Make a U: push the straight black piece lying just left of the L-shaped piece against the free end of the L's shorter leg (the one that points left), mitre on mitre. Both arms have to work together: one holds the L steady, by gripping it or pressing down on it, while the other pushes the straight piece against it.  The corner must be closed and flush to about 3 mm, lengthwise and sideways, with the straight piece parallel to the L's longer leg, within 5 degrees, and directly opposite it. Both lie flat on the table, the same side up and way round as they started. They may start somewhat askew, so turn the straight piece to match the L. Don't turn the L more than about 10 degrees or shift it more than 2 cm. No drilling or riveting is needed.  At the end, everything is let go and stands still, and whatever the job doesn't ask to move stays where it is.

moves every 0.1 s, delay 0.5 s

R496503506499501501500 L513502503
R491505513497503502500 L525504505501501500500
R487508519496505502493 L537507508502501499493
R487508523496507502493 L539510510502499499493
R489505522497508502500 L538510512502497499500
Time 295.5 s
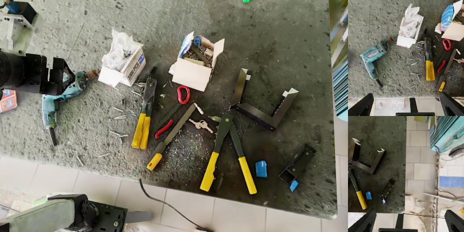C568 R600605284508589544598500481095 L428603317509589545598500480095

R494500517499508501500 L526507511502495499500
R494501517499508501494 L526509513502495499495
R492503518498508501494 L529510512502495499495
R489505522497508501500 L537512513503497500500
R492504517498507501500 L528510511502497500500
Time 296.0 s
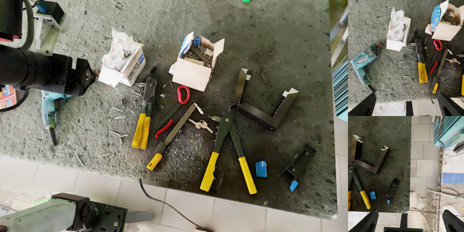C568 R595609290505592538598503480089 L443605318513588545596500473088

R492506516498508501495 L527510512502496500494
R492506516498508501495 L529510513503496499495
R489507521497508501500 L536512513503497499500
R492506517498507501500 L529510511503497499500
R492507516497507501495 L528511512503496500495
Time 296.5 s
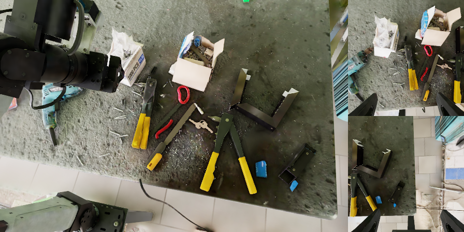C568 R591613298505594532596504474083 L458609321515587547596499471084

R491508515497507501495 L530512513503496500495
R489510519497507501500 L537514514503497500500
R491509515497506501500 L530510512503498499500
R492510514497507501494 L529507513504497498495
R492509515497507501494 L531505513506497498495
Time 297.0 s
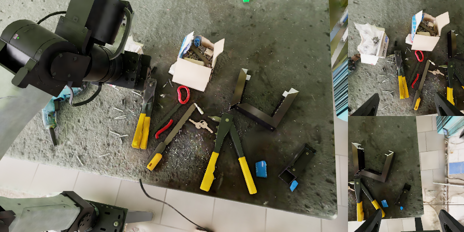C568 R587617304505596527594505467077 L470612324515586549596499472076

R490512518497507501500 L538508515506498498500
R492511514497506501500 L532508512504499499500
R492513513497506501495 L530508513504498499495
R491512514497506501495 L532508514505498498495
R489514517497507502500 L537511515506498498500
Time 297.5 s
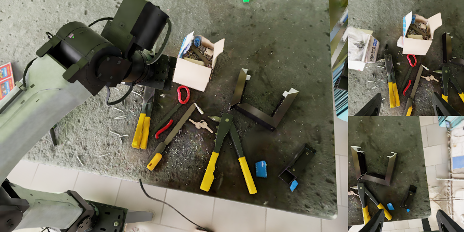C568 R582622311504598522592506460069 L485619327516585550596500470069

R490512514497505501500 L531510511504499499500
R491515512496506502494 L530512512504498499495
R490515513496506502494 L531511513505498498495
R489518514496506503500 L537515514505498498500
R489515510496505503500 L530513511504499499500
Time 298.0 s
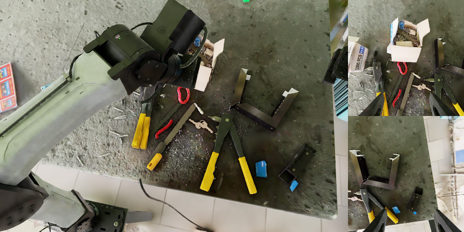C568 R579628316503599517589505455065 L497624330517584551595500469065

R489516510496505503500 L529515511504499499500
R489516512497506503500 L529516512505499498500
R487520513496506503500 L535519513505499498500
R489518509496505503500 L529516510504499499500
R489518510496505503500 L528518510504499499500
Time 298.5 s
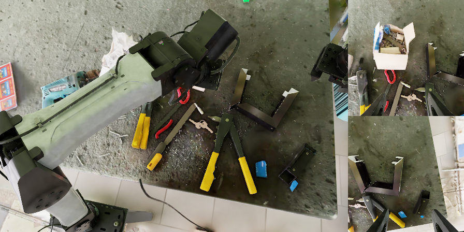C568 R576636321501599510586504449060 L511633333518583553594500467060

R490517510497505503500 L526517511505499498500
R490517511497505503500 L527518511505499498500
R490517509497504503500 L525519510504499499500
R491512507498503502500 L518513508503498499500
R492509506499503502500 L514510507504498499500
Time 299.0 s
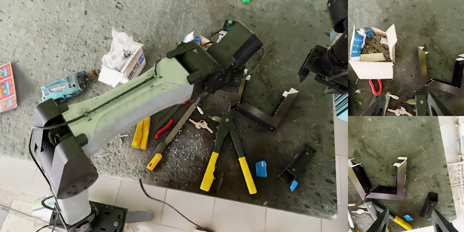C568 R574643324499600505582503443060 L522641335520582554594500465060

R493507506499503502500 L511508507504498499500
R493508506499503502500 L511508506503499499500
R494508506 L510510505
R494508504 L509509505
R494507505499502501500 L509508505
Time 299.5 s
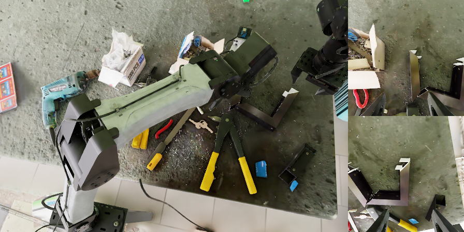C568 R572649326498600501580503440060 L529647337521580556593500465060

R494507505 L509508504
R494508504 L508509504
R494506503 L506507503
R494504502 L504505503
R495503502 L503502503
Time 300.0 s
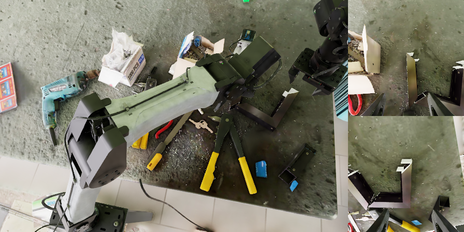C568 R572651328496600501578503438060 L532650338522579557593499464060

R495503501 L502501503503498500500
R496504501 L502502503
R496503501 L501503502
R495503501 L500504502
R496503501 L499505501
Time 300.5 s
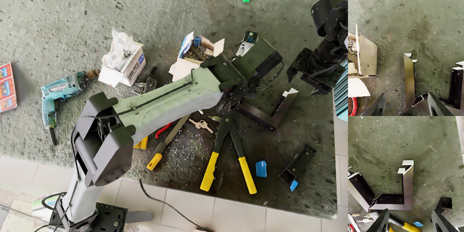C568 R571652328496600501578503437060 L534652338522579557593499464060

R496503501 L499505501
R496503501 L499505501
R495503501 L499505501
R495503501 L499505501
R496503501 L499505501
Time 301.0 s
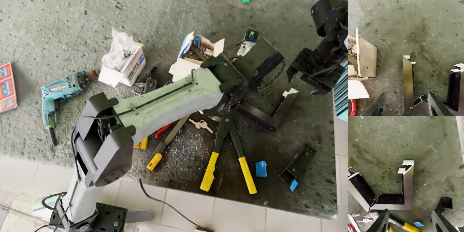C568 R571652328496600501578503437060 L534651339523578558593499464060

R497502501 L499505501
R497501501 L499505501
R497501501 L499505501
R497501501 L499505500
R497502501 L500503500
R498502501 L500502500
R498501500 L500502500
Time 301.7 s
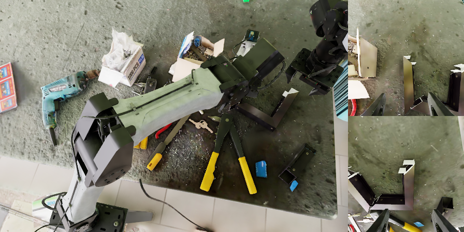C568 R571652328496600500578503437060 L534651339523578559594499465060

L500502500
L500502500
L500502500
hold
hold
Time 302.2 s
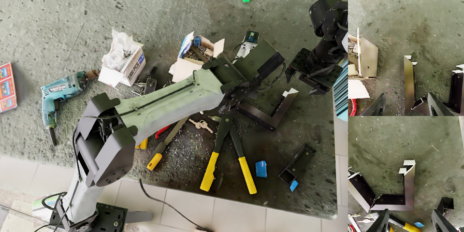C568 R571653329496600500578503437060 L534651339522578559594500466060

hold
hold
hold
hold
hold
hold
